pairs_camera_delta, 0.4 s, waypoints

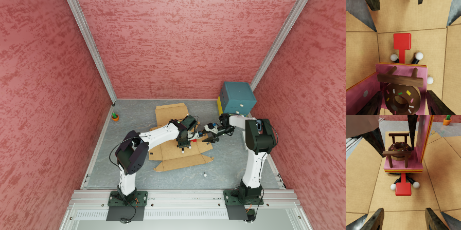R 194 144 906, -91 37 21, -17 -77 62, 52. L 73 159 867, 19 39 90, 15 90 -42, 62. Camera 869, 2 -64 -77

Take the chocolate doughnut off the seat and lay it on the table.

R: position x=+0 y=+0 z=+0 rotation rx=+0.2 ry=+0.0 rz=+0.0 | L: position x=-4 y=+3 z=+8 rotation rx=-0.4 ry=-0.4 rz=-0.5 grip=+1
